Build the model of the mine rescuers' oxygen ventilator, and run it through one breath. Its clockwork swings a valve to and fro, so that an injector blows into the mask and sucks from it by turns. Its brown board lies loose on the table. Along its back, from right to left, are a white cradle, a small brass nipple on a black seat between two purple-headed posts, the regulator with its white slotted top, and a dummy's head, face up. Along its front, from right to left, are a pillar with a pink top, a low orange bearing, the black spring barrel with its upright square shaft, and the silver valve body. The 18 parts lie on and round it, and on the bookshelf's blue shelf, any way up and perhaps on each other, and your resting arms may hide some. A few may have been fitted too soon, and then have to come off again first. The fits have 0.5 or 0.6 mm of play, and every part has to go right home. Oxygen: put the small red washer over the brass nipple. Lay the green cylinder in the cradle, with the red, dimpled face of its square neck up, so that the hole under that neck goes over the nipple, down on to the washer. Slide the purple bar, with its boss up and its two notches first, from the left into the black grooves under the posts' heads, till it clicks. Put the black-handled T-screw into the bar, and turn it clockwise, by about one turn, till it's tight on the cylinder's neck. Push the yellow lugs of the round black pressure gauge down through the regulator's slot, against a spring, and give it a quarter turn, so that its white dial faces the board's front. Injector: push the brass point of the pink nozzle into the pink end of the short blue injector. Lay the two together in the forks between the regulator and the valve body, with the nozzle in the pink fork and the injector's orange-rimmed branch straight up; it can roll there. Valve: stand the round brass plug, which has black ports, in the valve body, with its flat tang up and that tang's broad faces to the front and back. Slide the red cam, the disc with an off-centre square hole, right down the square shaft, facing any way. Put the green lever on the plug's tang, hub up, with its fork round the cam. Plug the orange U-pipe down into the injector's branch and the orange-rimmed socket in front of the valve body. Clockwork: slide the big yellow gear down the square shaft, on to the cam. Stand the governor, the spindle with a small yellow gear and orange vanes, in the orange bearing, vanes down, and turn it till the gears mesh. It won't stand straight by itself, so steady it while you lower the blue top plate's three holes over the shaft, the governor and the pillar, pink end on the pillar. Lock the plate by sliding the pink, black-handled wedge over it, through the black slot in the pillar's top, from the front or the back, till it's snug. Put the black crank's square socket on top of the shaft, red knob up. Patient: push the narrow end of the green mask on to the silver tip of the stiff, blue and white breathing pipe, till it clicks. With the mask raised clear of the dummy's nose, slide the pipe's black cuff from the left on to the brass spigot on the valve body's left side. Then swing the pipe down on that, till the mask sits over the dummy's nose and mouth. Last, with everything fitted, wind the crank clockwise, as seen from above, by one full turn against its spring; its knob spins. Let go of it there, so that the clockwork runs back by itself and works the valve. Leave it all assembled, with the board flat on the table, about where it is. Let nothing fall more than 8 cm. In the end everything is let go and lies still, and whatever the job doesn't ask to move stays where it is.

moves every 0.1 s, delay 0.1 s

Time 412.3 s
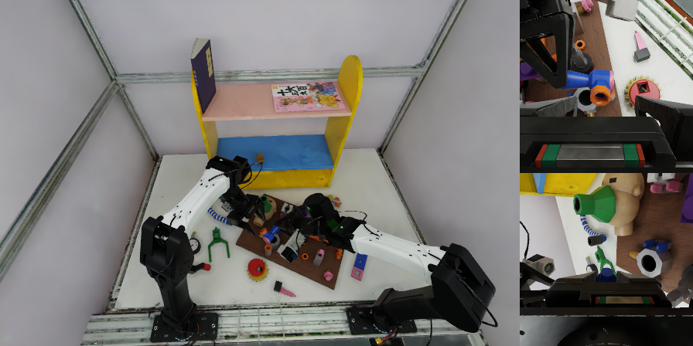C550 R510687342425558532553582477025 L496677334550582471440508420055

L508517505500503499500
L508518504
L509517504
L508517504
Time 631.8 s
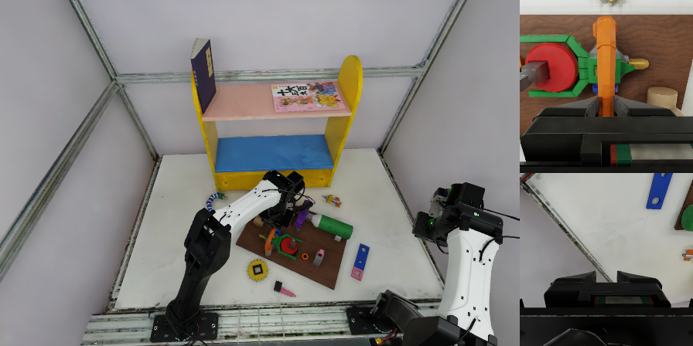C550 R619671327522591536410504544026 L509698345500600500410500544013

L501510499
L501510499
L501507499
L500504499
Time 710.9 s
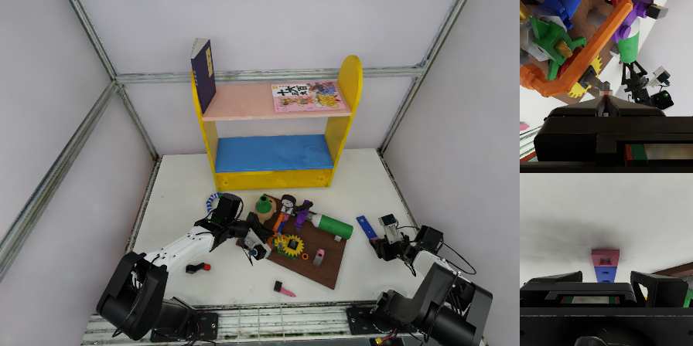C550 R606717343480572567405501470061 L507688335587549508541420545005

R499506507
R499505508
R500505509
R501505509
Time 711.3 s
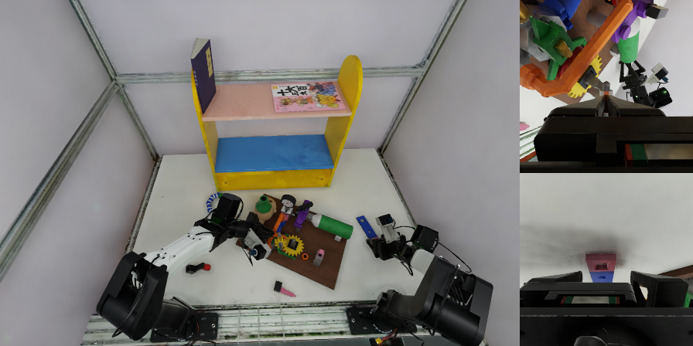C550 R605719345478571567405499470061 L507688335587549508541420545005

R502505509
R502505508
R503503507
R503502504
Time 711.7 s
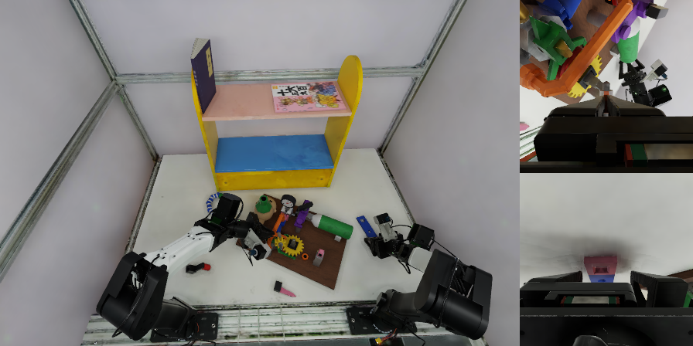C550 R604721347478571567405499470061 L507688335587549508541420545005

R503500503
R503500502
R502501501
R502501501
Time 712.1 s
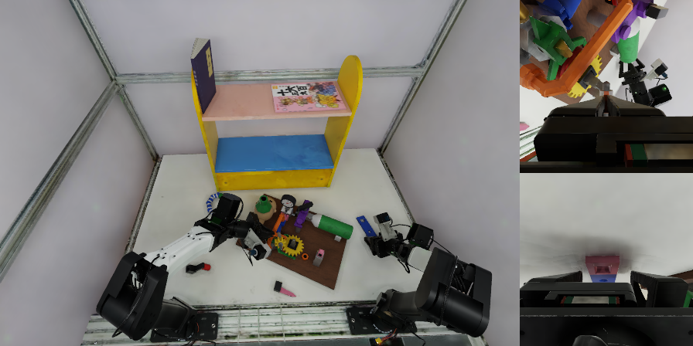C550 R604721348479571567404500470061 L507688335587549508541420545005

R502501501
hold
hold
hold
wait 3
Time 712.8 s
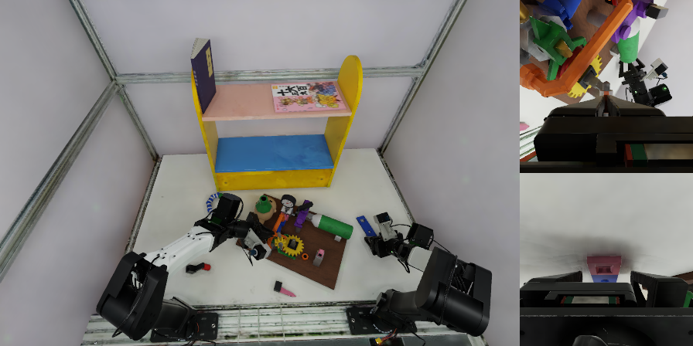C550 R605721348480571568404501471061 L507688335587549508541420545005

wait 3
R499501500
R500503501
R500505500
R500507498499501500500
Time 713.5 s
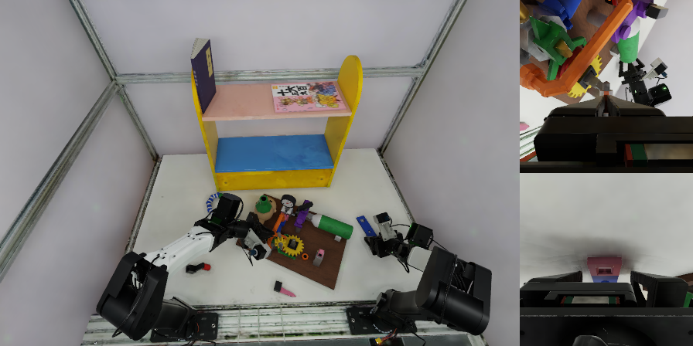C550 R605722348480571568404501471061 L507688335587549508541420545005

R499506498
R499506497
R499506496497500500460
R499506495497500500460
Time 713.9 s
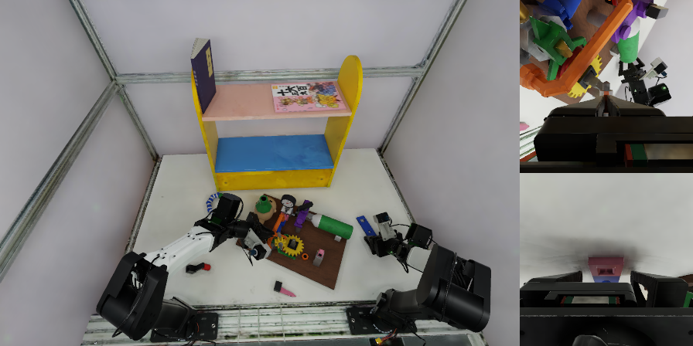C550 R605722349480570569404501471043 L507688335587549508541420545005

R500506495497500500479
R500506494497501500488
R500506494497500500488
R500506495497500500488
R500505495497500500490
R500505495497500500490
R500504495497500500490
R501504495497500499490
R500503495497500499490
R501503495497500499490
R501500496
R502498498499500499490
R502492498
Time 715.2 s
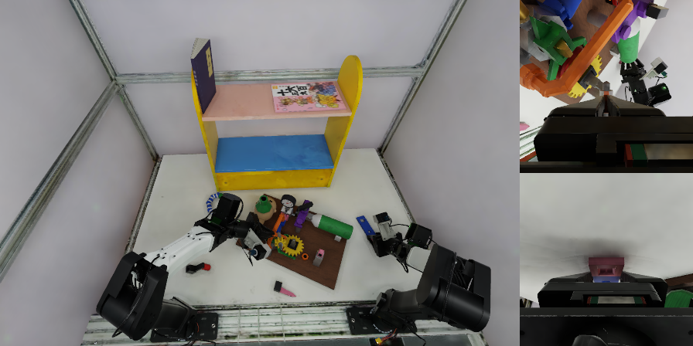C550 R605722349480570569404501471034 L507688335587549508541420545005

R502486498
R501473499
R502461501
R502467502
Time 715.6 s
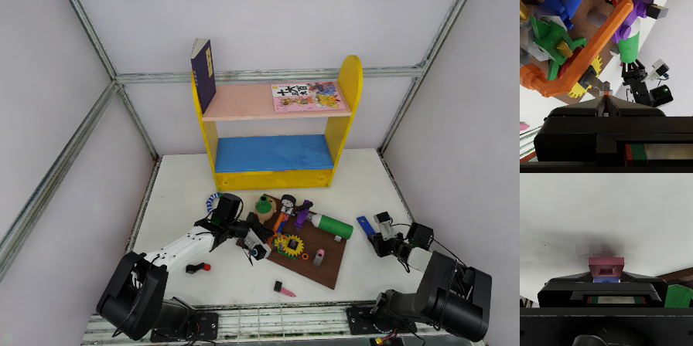C550 R605716348481570569404502472034 L507688335587549508541420545005

R501481499
R498497496497499501490
R499499497497499501490
R501496500
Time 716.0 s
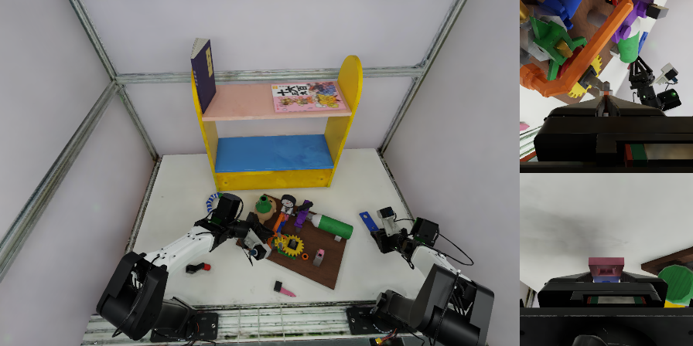C550 R605713348481571568404501472034 L507688335587549508541420545005

R502495501
R502494503
R503493504
R503493504
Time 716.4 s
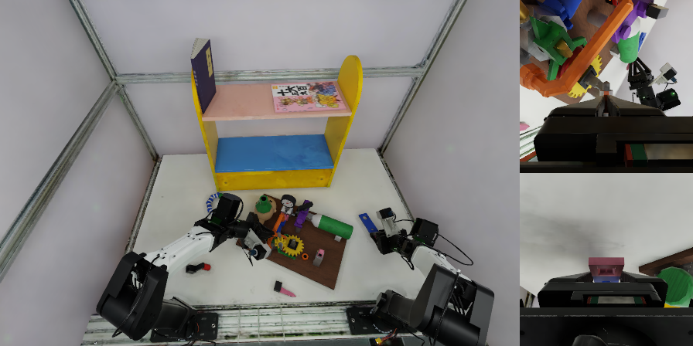C550 R604714347480572567404500472034 L507688335587549508541420545005

R503493504
R503492504
R503492504
R503492504
R503492504
R503492504
R504492504
R503493504
R502495503
R501497502
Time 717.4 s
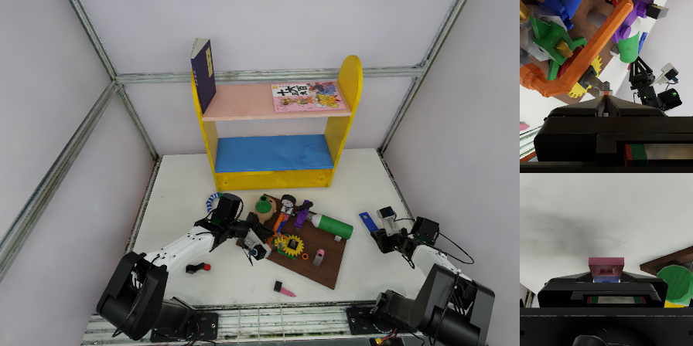C550 R605713348480571567404501471034 L507688335587549508541420545005

R501497502
R501497502
R501497502
R501497502
R500497501
R500498501
hold
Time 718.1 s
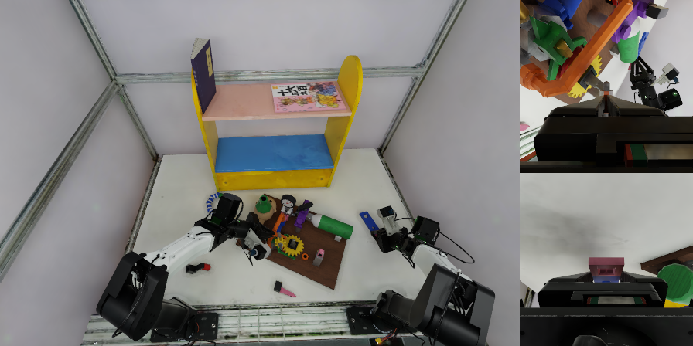C550 R605712348480571567404501471034 L507688335587549508541420545005

hold
L503487499497495502497
L505473498493490504497
L511465495486477507497
L517461494481465509497
L518474494476455506497
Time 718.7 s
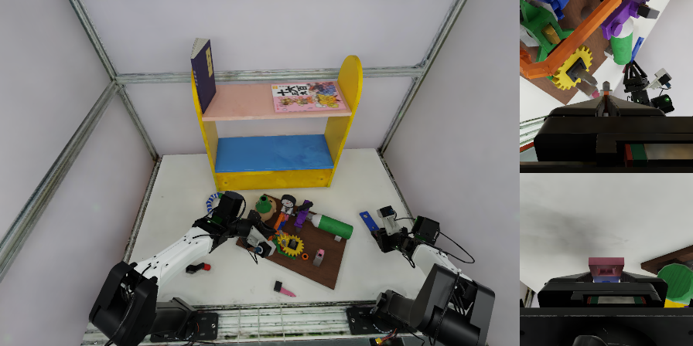C550 R605712348480571567404501471034 L511679333583553516537425555005

L514487499473446502497
L510498504475442495497
L510499507478439488497
L510496510484440478497
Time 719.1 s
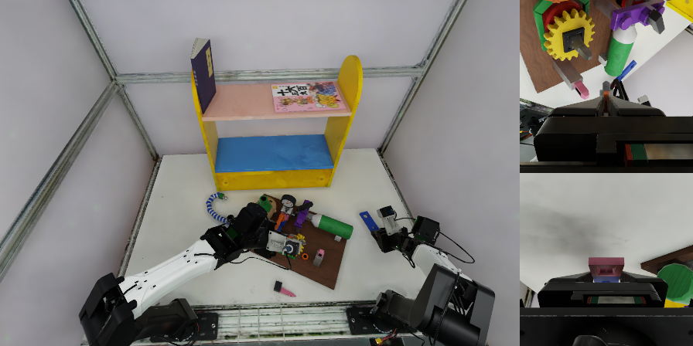C550 R605712348480571567404501471034 L518678326570562536509443582005

L511496511488440471497
L511500512490443464497
L515499512492445459497
L516504512494448455497
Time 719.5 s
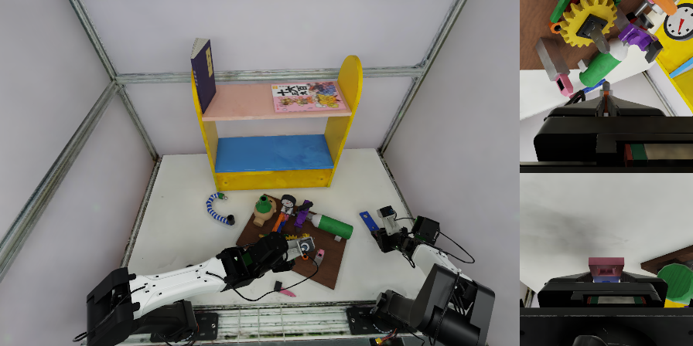C550 R605712348480571567404501471034 L523682323559553560457457580005

L517505509496450451497
L519517505498456452497
L521528502500462453497
L516536503502473464497
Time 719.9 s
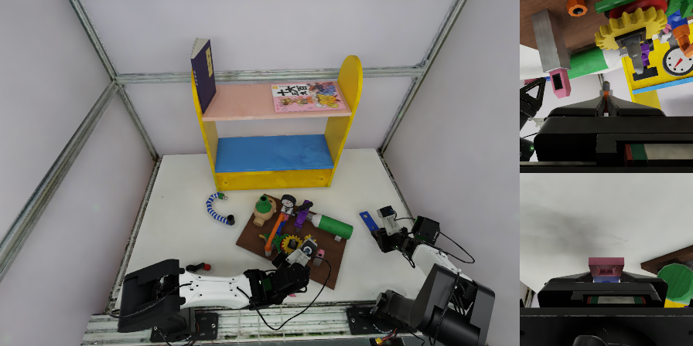C550 R605712348480571567404501471034 L531694321548538579420482557005

L509537504503481473497
L503521506504488480497
L502510507504491484497
L501499505504493488497
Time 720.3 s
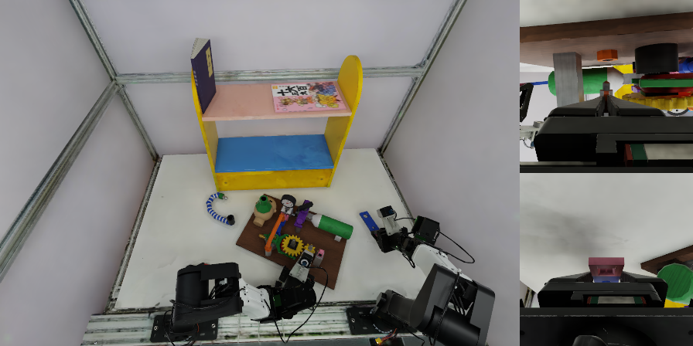C550 R605712348480571567404501471034 L534708320545531584413496548005

L500495503503494492497
L498496502503495495497
L497498502503495498497
L496499502503496499497
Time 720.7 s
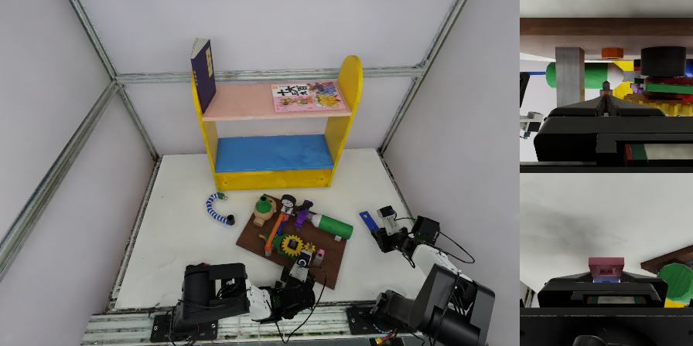C550 R605712348480571568404501471034 L535707321545527585412501547005

L496501502502496500497
L496501502502496500497
L496502501502496500497
L496502501502496500497
L496502501502496501497
L496502502503496501497
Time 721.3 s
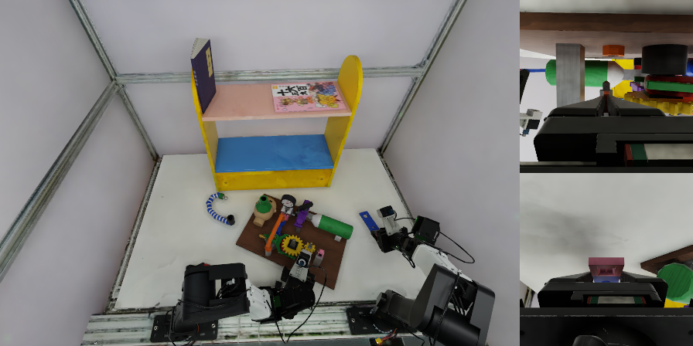C550 R605712348480571568404501471034 L535707321545526585411502546005

L496502502503496501497
L496502502503496501497
L496502501502496501497
L496502501502496501497
L496502502502496501497
L496503502503496502497
L496503501503496502497
L496502501503497502497
L496503502502497502497
L496503502502497502497
L496503501502497501497
L496503501502497502497
L496503501502497502497
L496503501502497502497
L496503500502497502497
L496503500502497502497
L496503501502497502497
L496503502502497501497
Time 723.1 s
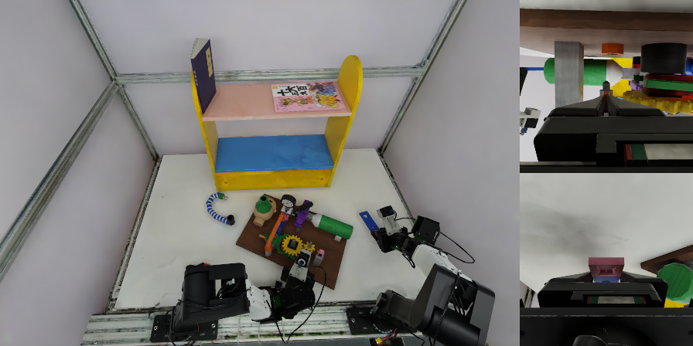C550 R605712348480571568404501471034 L535706321545526586411502546005

L496503502502497501497
L495504502503496502497
L493506503503494503497
L493508503503495503497
L494510502503496503497
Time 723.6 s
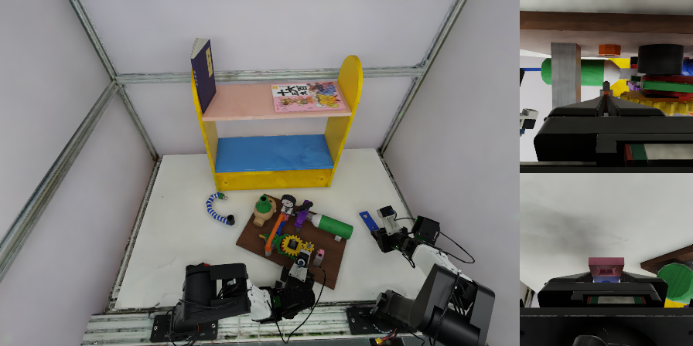C550 R605712348480571568404501471034 L534707322543526587410501544005

L496510502502496502497
L496508501502497502497
L497504501502497501497
L497502501502497500497
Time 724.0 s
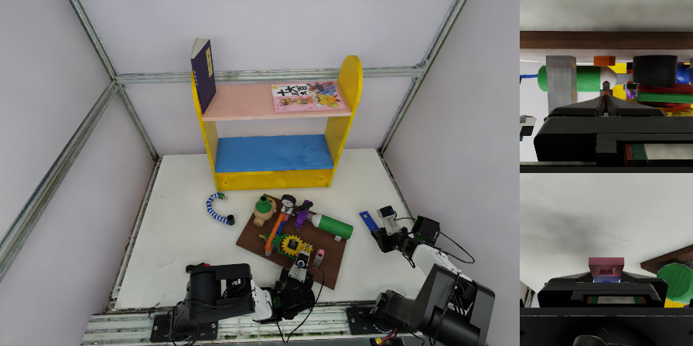C550 R605712348480571568404501471034 L533709322542526587410500543005

L497502501502497500497
L497502501502497501497
L497503501502497501497
L497502501502497501497
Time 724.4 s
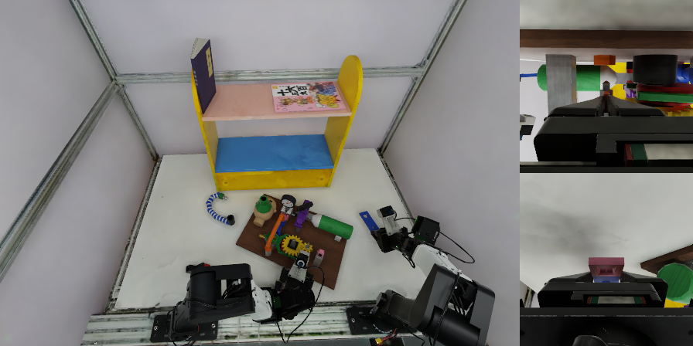C550 R605712348480571568404501471034 L533709322541526587410500543005

L497502501502498501497
L497502501502498501497
L497502501502498501497
L497503500502498501497
L497503500502498501497
L497503501502498501497
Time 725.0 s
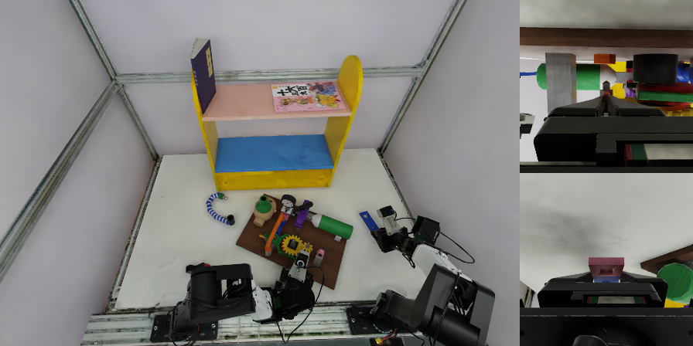C550 R605712348480571568404501471034 L533709322541525588409501542005

L498502500
L498502500
L497502500
L497502500
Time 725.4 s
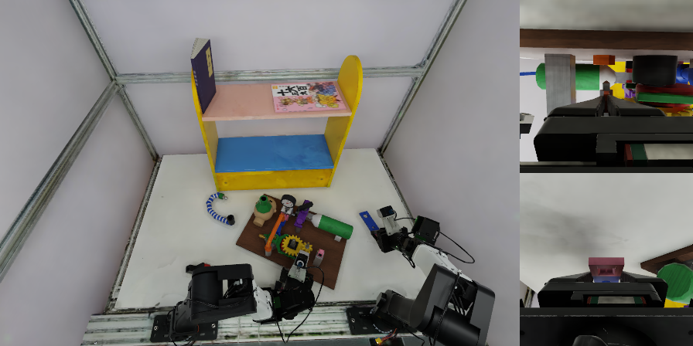C550 R605712348480571568404501471034 L533709322541525588409501542005

L497502500
L498502500501498502497
L498502500501498502497
L498502500
L499503500
L499503500
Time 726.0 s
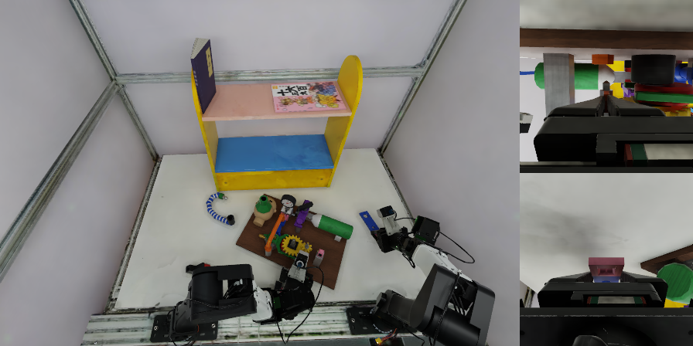C550 R605712348480571568404501471034 L533709322540524588409501541005

L499503500
L499502500
L499502500
L499502500
L500502500
L500502500
L500502500
L500502500
L501503499500501502497
L503503498500503503497
L504504498500503502497
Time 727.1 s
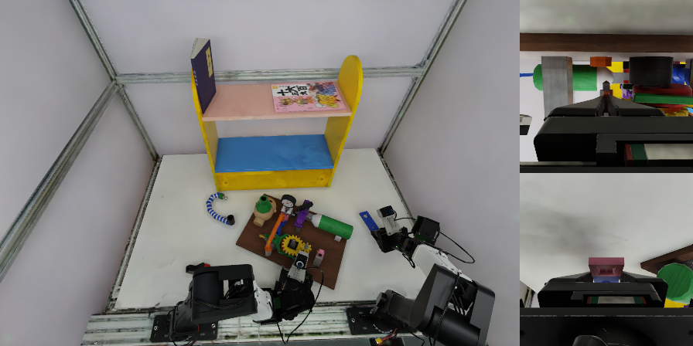C550 R605712348480571568404501471034 L533710322540525588409499541005

L504505498500503502497
L504506498499503501497
L504504498
L504505498
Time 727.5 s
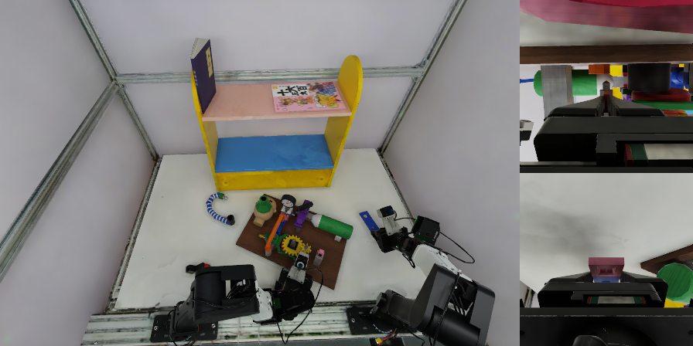C550 R605712348480571568404501471034 L532712322540526588409497542005

L504507498
L504508498
L504507498
L503510498
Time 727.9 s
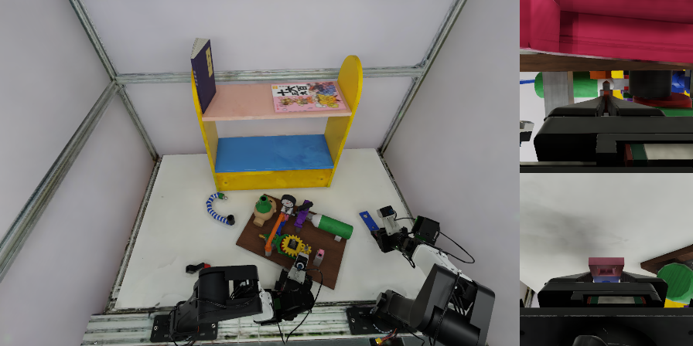C550 R605712348480571568404501471034 L533713322540525588409499542005

L503512498
L502512498499503502497
L502512497499503504497
L501512497498503505497
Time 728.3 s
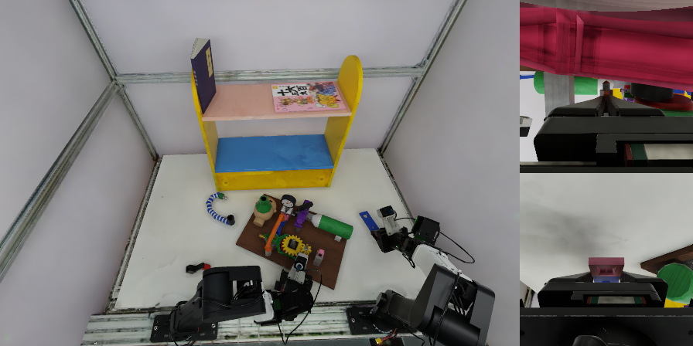C550 R605712348480571568404501471034 L533713322540522589409501541005

L501512497498503505497
L501512497498503505497
L501512497498503505497
L501512497498503505497
L501512497498503505497
L501512497498503505497
L501511498498503505497
L500511498498503505497
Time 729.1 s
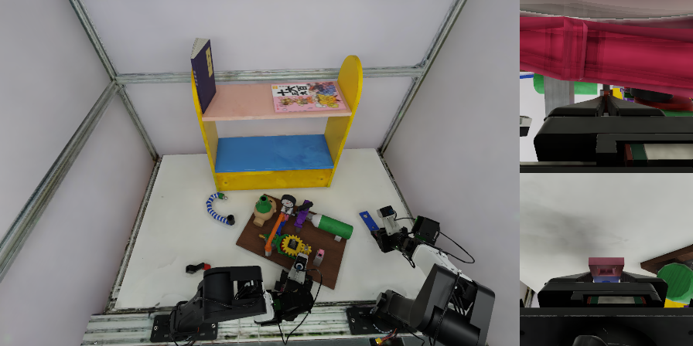C550 R605712348480571568404501471034 L533713322540522589409501541005

L499514497498504506497
L498517496497504508497
L497520496497505509497
L496522495496505511497
L496524495496505512497
L495527494496506513497
L493530494495506515497
L493533493495507516497
L492535493494507517497
L491538492494508519497
L492537492493505518497
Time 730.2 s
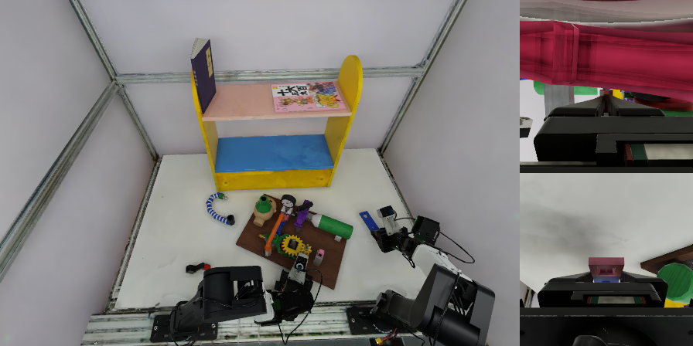C550 R605712348480571568404501471034 L533713322540522589409499541005

L493537491493502517497
L494536492493499516497
L495535491493498515497
L495535491492498513497
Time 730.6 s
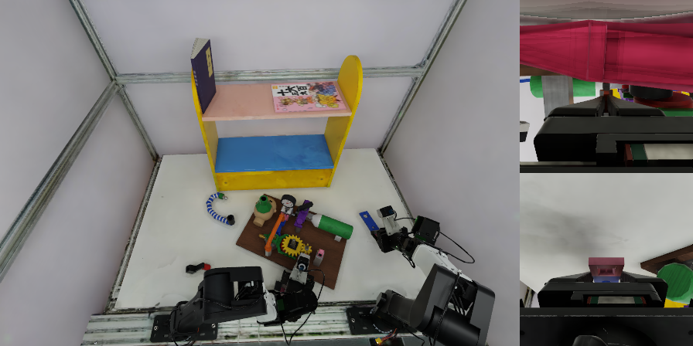C550 R605712348480571568404501471034 L534713323534523591407497535005

L495534490492498513497
L494535490492504513497
L492536491492509513497
L490536491492514513497
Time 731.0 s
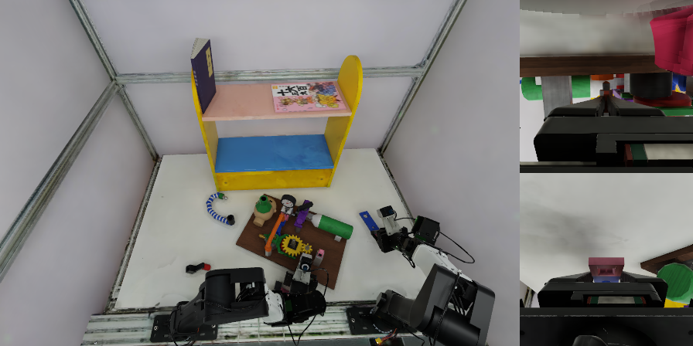C550 R605712348480571568404501471034 L534713323529523593405497530005

L489537491492517514497
L489538491492519515497
L491538491491520515497
L490539492492520516497
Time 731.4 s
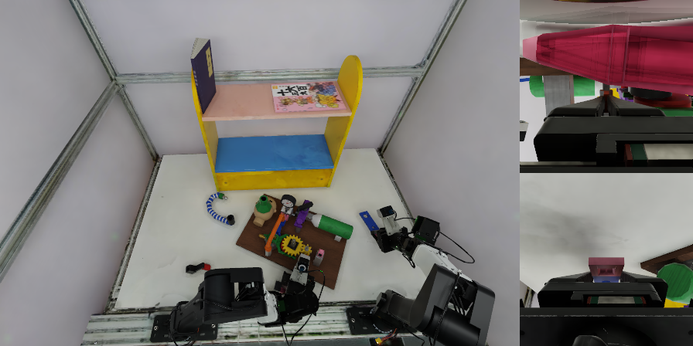C550 R605712348480571568404501471034 L533713322538522590408498539005

L489540492492520517497
L488541491492520518497
L487542491492520519497
L488542491493514519497
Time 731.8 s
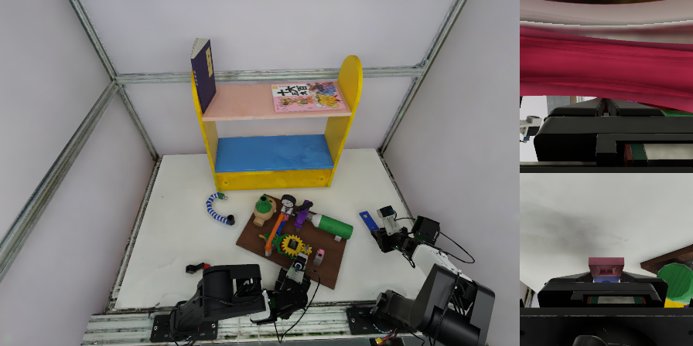C550 R605712348480571568404501471034 L533713322549522585413499550005

L490541491493507519497
L491540491493502518497
L492539491493499518497
L490534493494495515497
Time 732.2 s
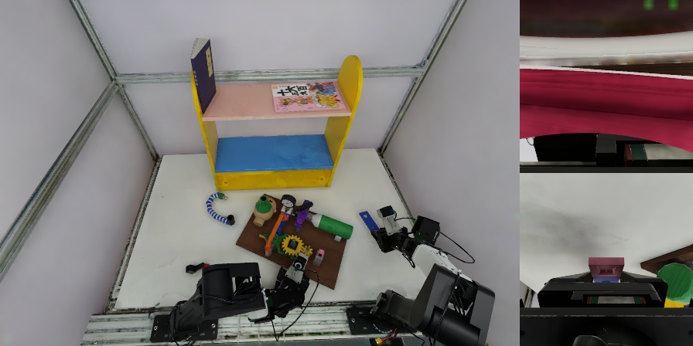C550 R605712348480571568404501471034 L533716322549526583415496552005

L489527495496493513497
L489527495496496512497
L488528496496499512497
L488528496496501512497
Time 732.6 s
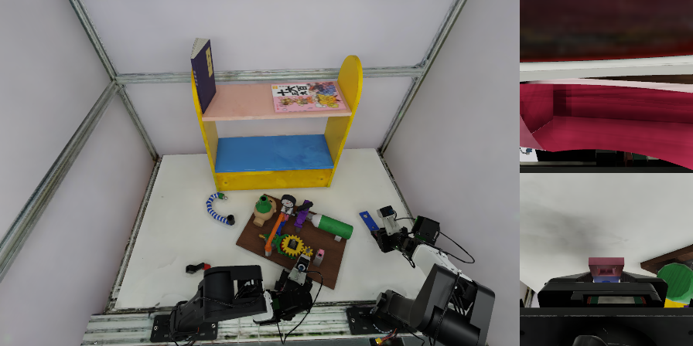C550 R605712348480571568404501471034 L534716322543526586411495546005

L488527496496501512497
L488527496496501512497
L488527496496501512497
L488527496496502512497
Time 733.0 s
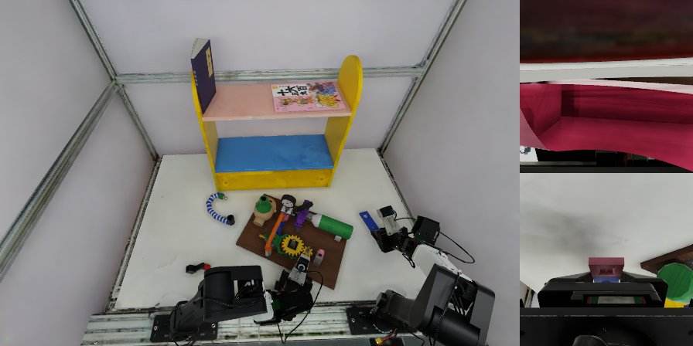C550 R605712348480571568404501471034 L534716322543526586411496546005

L488527496496502512497
R494487497500499500490 L489526496496502511497
R488475495500498499490 L490524496495502510497
R470460489500494499490 L491522497495502509497
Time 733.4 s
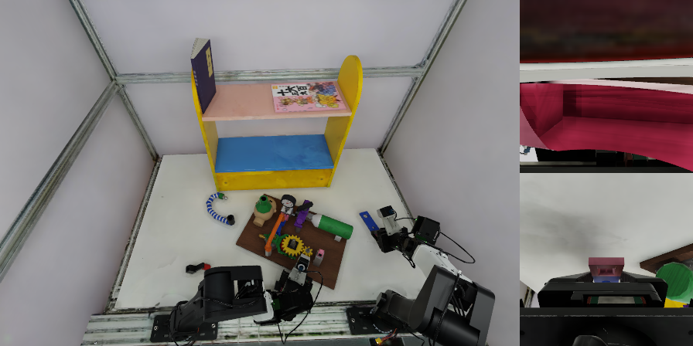C550 R604708348480570568405502470034 L534716322543526586411496545005

R455455483499490499490 L492521497495502508497
R442461474495486501490 L493519497495502508497
R439469468492485502490 L495518497494503507497
R437477466490482501490 L495518497495503508497
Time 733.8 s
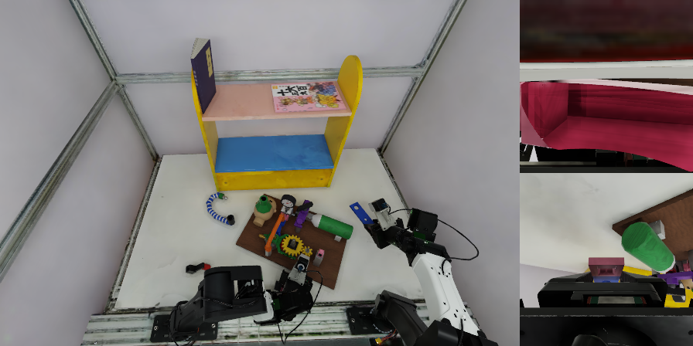C550 R586690345469566569412508452034 L534716322543526587411498545005

R437481465491480500490 L495518496495503508497
R437483467492478499490 L495518496495504508497
R439483469494477499490 L496518496495504508497
R438487472496475499490 L496518496495504508497
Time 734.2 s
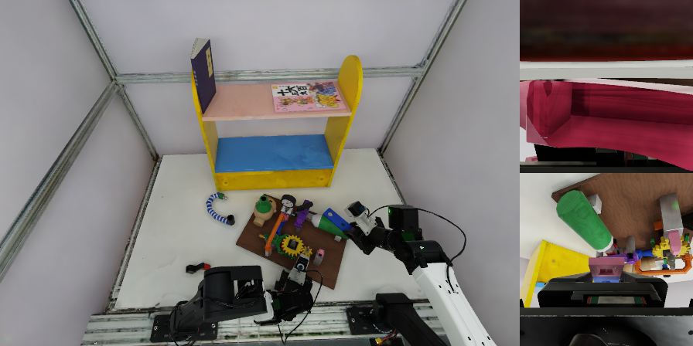C550 R562681334449567554432506427034 L534716322543526587411498545005

R437490474497474499490 L496518495495504508497
R449510481497479498490 L496518495495504508497
R461526489498485498490 L496518496495504508497
R481529500500495499490 L496518495495504509497
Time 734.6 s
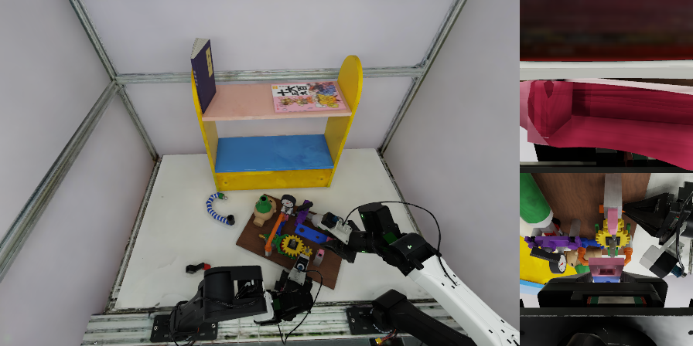C550 R542681324435569532458503409034 L534716322543526587411499545005

R492529505 L496518495495504509497
R498515508503503500490 L495518496495504509497
R498507508504503500490 L496518496495504508497
R499504507503502500490 L496518495495504508497
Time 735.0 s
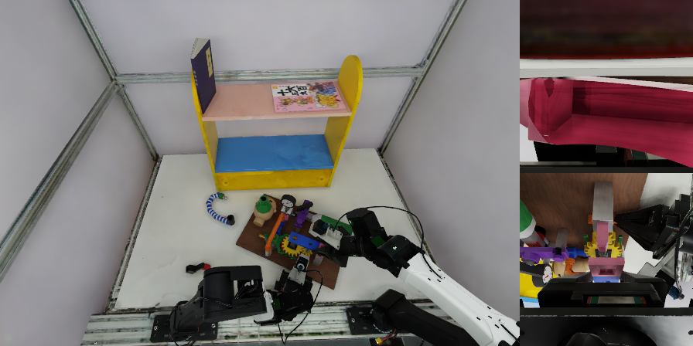C550 R540687324435570531460503408034 L534716322543526587411498545005

R500504506 L496518495495504508497
R501505505 L495518496495504508497
R501506503 L495518496495504508497
R501506503 L496518496495504508497
